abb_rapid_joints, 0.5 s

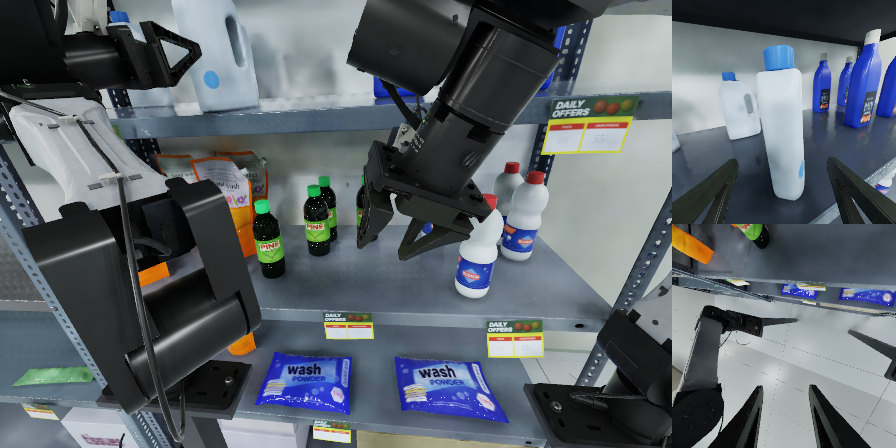R joints 95 80 88 -74 12 84, 7 -1 265, 17 41 -89, 19 -91 -38, 47. L joints 54 32 50 17 75 -31, 195 299 469, 90 -40 14, -40 -91 -5, 91. Camera -255 11 420, 89 13 -45, 12 -99 -5
T_ROB_R: MoveAbsJ [95.0,80.2,88.1,-73.8,12.0,83.8], vmax, fine, tool0;
T_ROB_R: g_MoveTo 47.5;
T_ROB_L: MoveAbsJ [53.9,32.0,49.9,16.9,75.4,-31.0], vmax, fine, tool0;
T_ROB_L: g_MoveTo 90.8;

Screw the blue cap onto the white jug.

T_ROB_R: g_MoveTo 48.3;
T_ROB_L: MoveAbsJ [60.4,31.7,45.6,37.0,80.4,-50.2], vmax, fine, tool0;
T_ROB_L: g_MoveTo 91.9;
